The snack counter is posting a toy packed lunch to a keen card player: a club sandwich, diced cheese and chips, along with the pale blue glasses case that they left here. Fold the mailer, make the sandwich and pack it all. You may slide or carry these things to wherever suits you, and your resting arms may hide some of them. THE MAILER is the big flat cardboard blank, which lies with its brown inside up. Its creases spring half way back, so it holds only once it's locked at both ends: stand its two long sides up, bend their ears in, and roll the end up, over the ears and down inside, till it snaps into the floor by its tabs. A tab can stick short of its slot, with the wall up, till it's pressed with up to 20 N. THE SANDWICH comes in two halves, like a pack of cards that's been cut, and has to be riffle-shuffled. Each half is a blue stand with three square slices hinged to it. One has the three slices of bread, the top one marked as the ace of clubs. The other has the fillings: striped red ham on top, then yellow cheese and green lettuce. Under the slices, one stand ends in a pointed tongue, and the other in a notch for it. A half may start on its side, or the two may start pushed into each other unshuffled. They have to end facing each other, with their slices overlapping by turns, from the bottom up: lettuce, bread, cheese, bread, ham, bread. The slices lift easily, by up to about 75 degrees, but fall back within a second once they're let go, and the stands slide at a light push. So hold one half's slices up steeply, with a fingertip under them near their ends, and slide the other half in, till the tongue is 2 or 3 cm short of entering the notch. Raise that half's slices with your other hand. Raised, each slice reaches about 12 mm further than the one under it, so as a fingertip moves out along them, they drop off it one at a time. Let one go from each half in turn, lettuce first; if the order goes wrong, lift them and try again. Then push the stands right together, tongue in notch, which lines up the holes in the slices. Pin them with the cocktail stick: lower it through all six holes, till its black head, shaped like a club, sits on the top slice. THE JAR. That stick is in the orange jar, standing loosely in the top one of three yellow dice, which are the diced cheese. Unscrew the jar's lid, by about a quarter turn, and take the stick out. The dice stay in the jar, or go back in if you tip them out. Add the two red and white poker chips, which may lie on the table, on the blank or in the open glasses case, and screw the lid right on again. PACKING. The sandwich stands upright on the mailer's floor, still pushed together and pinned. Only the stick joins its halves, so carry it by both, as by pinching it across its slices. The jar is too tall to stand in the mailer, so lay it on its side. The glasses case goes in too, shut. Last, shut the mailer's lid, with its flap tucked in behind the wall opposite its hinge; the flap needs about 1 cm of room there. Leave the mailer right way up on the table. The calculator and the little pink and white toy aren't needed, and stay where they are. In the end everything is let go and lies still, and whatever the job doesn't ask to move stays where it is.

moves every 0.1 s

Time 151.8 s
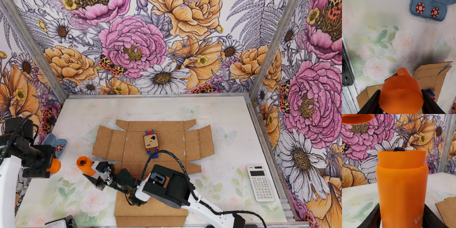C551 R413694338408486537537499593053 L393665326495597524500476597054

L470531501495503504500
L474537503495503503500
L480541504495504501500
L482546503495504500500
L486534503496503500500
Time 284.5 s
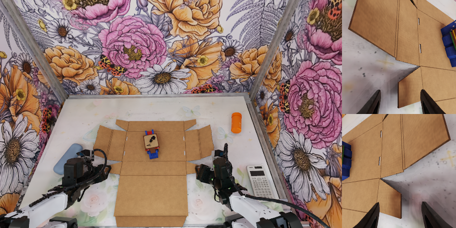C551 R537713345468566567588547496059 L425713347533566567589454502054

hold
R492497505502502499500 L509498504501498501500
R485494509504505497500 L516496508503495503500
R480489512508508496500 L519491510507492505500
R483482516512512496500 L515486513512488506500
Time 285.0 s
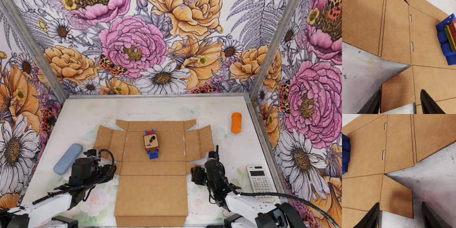C551 R531714344470568568591541499059 L432712347532566569590457499054

R490472520519515495500 L506479515518484507500
R494466522524518495500 L503476513521482508500
R494465519526517495494 L502478509523483507500
R493468515525515496494 L500483504521484507500
R496474512520512498500 L494489502516486505500
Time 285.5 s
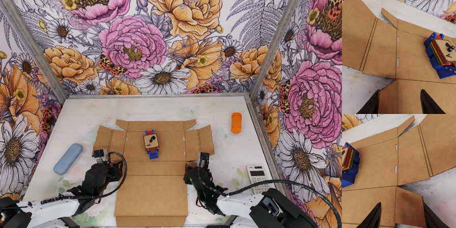C551 R525708347484552584595530499054 L439705350519550585594467498054

R498481509519511498486 L493491501517488505494
R499486506519510497486 L494494500518489506494
R500490504515508498492 L494498498514491506488
R502490503513506498482 L494496499512493505488
R502488505512505499482 L493492500512494503488
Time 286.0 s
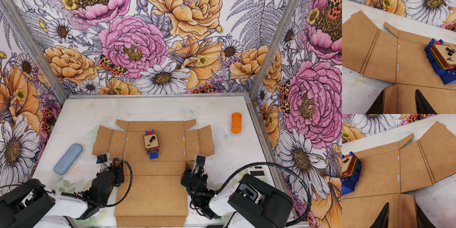C551 R523707348492539592597524498028 L440705351510538592597474500037

R500493502511504497490 L494498498510496505488
R499497501510503496500 L495503495509497506488
R500497500509502497500 L496501495509497505492
R501494501508502499500 L496498496507497503500
R502491502506502501500 L494493497506497501500
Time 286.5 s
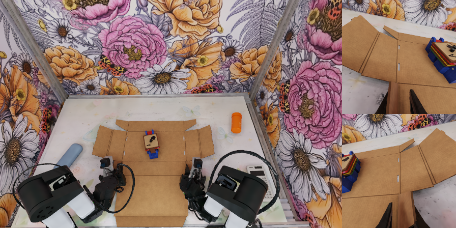C551 R522708348494532595598518500023 L441708350508532594598481499023

R501491502504502502500 L493492498504497500500
R502494501503502501500 L493497496502497501500
R502497501 L492501495500498502500
R502497500 L493501495
R503499500 L493501495
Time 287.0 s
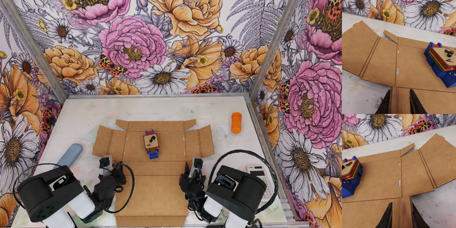C551 R522706348494529596598520500023 L441706351507529596598480499023

R503500500 L493501495
R502500500 L493501495
R503500499 L493502495
R503501499 L493501495
R503501499 L494501496
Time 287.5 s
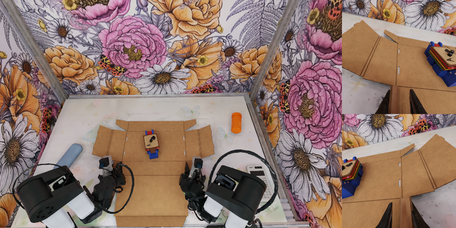C551 R522706348494528596598520500023 L441706350507529595598480499023

R503501499 L495501497
R503501499 L495502497
R502501499 L495502497
R502501499 L495502497
R502501500 L495502497
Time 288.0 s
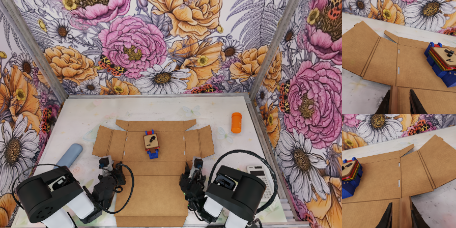C551 R522706348495528596598520499023 L441706350507529596598480499023

L495502497
L495502497
L495502497
L497501498
hold
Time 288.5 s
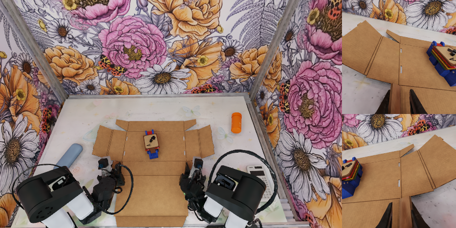C551 R522706348495528596598520499023 L440707350505529595598481500023

hold
hold
R501501500499501500495 L500499499501500500495
R501501500499501500495 L500500499500500500495
R501501500499501500490 L500500499500500500490
R500500500500500500491 L501500500500500500491
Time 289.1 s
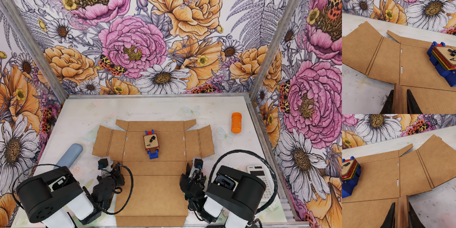C551 R523706348496528596598519498013 L439706350505529596598481501013

R499499500500500501492 L501500500500500500493
R499499500500500501495 L501500500500500500495
R499499500500500501495 L501500500500500500495
hold
hold
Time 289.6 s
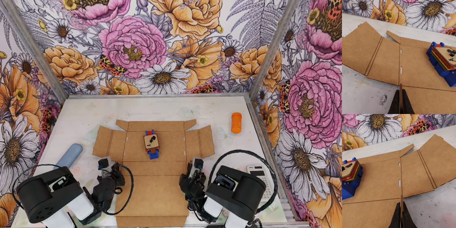C551 R522706348495528596598521499002 L440706349505528596598481500002

hold
hold
R501501500499500499505
hold
hold
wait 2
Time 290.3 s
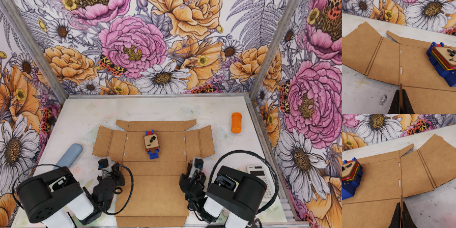C551 R522706348495528596598521499002 L440706349505528596598481500002

R502502498492499496500 L498503498492501502500
R504504497484498494500 L496504496484502505500
R505506497478497493500 L496507496477502505500
R505514498473497493500 L495515497471502507500
R504523497470497492500 L496524496469502508500
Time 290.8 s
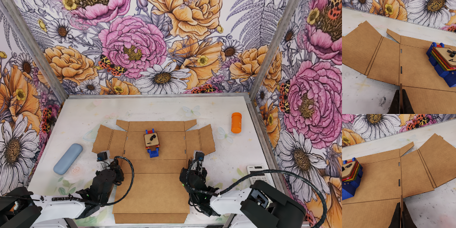C551 R523701350495541591598521496002 L440701351505541591598480503002

R504525495469497492500 L496526494468502507500
R504519494471498494500 L496520493471502505500
R504512494473498496500 L495513493473501503500
R505508494475499498500 L495507493475500502500
R505505494476499499500 L495505493476500502500
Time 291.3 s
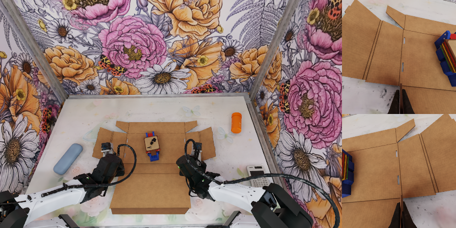C551 R523702351496565576598516491002 L441703352505565575598484507002

R505505493476499499500 L496505492476500502500
R505506492476499499500 L496505492476500502500
R504508491475499499500 L497508491475500502500
R504510490475499499500 L496509489474500501500
R504510489474499499500 L495509488474499501500
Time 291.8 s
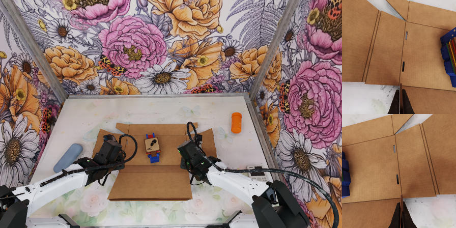C551 R524701352496581559598515487002 L441701353505581558598486511002

R503509488475499499500 L495508487474499501500
R504509486474499499500 L496508485474499501500
R504509485474499499500 L496508484474499501500
R504509484474499499500 L496508482474498501500
R504508483474499499500 L496507482474498501500
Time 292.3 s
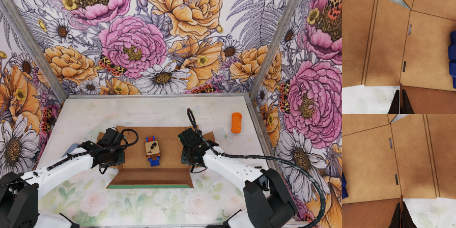C551 R524701352496592539598511483002 L442702352505592538598489514002

R504508482474499499500 L496507480474498501500
R504507480474499499500 L496506479474498501500
R505507479474500500500 L496506477474498501500
R505507477473500500500 L496506475473498501500
R504507476473500500500 L497506474472497501500
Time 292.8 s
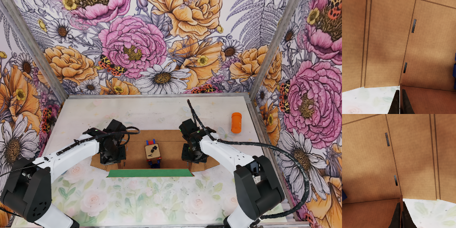C551 R525702351496599515598507481002 L442703351505599514598493517002

R504507475472500500500 L497506473472497501500
R504507472472500500500 L498506471472497501500
R504507471472500500500 L498506469472497501500
R504508468471501500500 L498506467471497501500
R504508467471501500500 L498506466471496501500
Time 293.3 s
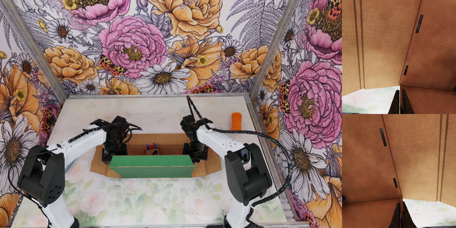C551 R526704348496600494598503481002 L443705348505600493598497519002

R504508470472501500500 L498507468472496501500
R504509472473501499500 L498507470473496502500
R503505475478501499500 L497504474478497502500
R502501477482501499500 L497500476483497502500
R501499481488501500500 L497498481488497501500
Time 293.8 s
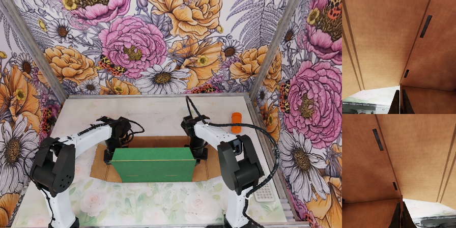C551 R527708346496597477598499481002 L444709345505597476598500519002

R500498485490501500500 L498498486491497501500
R500500489492501500500 L498499489493497501500
R499501491494501500500 L499500492494497501500
R499501494495501500500 L500501495495497500500
R498502497496501501500 L500501498497497500500
R498502497496501501500 L501501498497497500500
R498502497496501501500 L501502498497497500500
R498502496496501501500 L500501497496497500500
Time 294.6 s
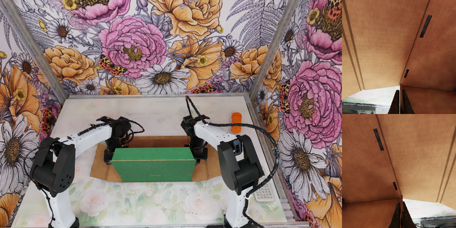C551 R527708346496597477598499482002 L444709345505597477598500519002

R498502496496501501500 L500501496496497500500
R498502495495502501500 L500501496496497500500
R498502495495502500500 L500501496496497500500
R498502495496501500500 L500501496496497500500
R498502495495502500500 L500501496496497500500
R499502495495502500500 L500501496496497500500
R499501495496502500500 L500501496496498500500
R499501495496502501500 L500500495496498500500
R499500495496502500500 L500499495497498500500
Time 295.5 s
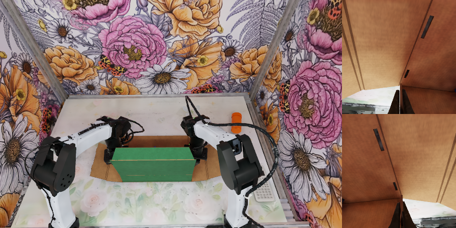C551 R526709346496597477598499482002 L444709346505597476598500520002

R499500495496501500500 L500499495497498500500
R499500495496501500500 L500499495497498500500
R499500495496502500500 L500499495497498500539
R499500495496502501500 L500499495497498500539
R499500494496502501500 L500500494497498500523
R498500493495502501500 L500500494496499500500
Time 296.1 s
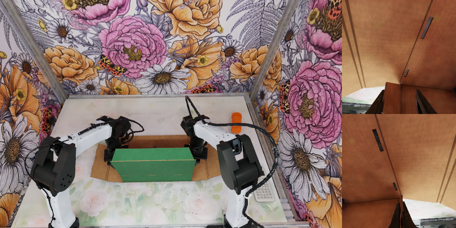C551 R527709347497597478598499482002 L444709346505597476598500521040

R498500493495502501500 L500500494496499500500
R498500493495502501500 L500500494497500500500
R498499493495502501500 L490480498
R498500493495502501500 L481460502
R499499493495502501500 L479457515504501496500
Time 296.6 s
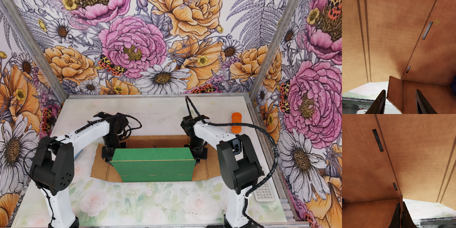C551 R527709347497597477598499482002 L441704349506597477597500524040

R499499494496501501500 L482463523510503493500
R499499494496501501500 L488478526515506490500
R499499494496502501500 L495486531519508488500
R499499494496502501500 L499490539523509485500
R499499494496502501500 L500493543526509484500
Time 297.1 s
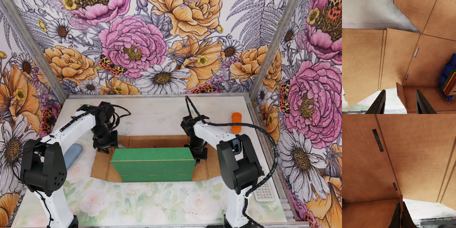C551 R527709347497597477598499482002 L435698361517598494597485521040

R499499494496502501500 L499494544527509484500
R499499494496501501500 L500493546528509484500
R499499494496501501500 L501489549530510483500
R499499494496501500500 L502487550532511483500
R499498494496501500500 L500487548531511484500
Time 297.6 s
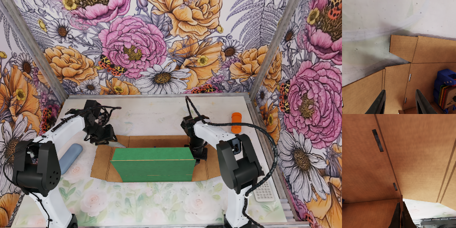C551 R527709346497597476598499481002 L431700376533593517593465510040

R499498494496501500500 L499486546531511485500
R499498495497501500500 L502485535525509489500
R499498495497501500500 L505491531519508492510
R499498495497501500500 L507496527514507495510
R499498495497501500500 L506501526511506496506
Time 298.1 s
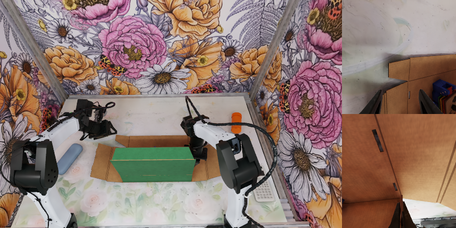C551 R527709346497597476598499481002 L430700386543585532589455498050

R499498495497501500500 L504503525508505496500
R499498495497501500500 L503499524509505497500
R499498495 L503495523509504497500
R500498495 L504493519509504497500
R500498496 L504495513507504498500
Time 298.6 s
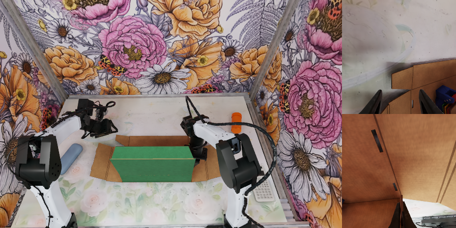C551 R526709346496597474598499480002 L429702390544584532589454497050

R500499497 L503496507505504499500
R500499498 L503497503503503499500
R501499498 L503498502502503499500
R501499498 L503498502502503499500
R501499498 L503497503503503499500
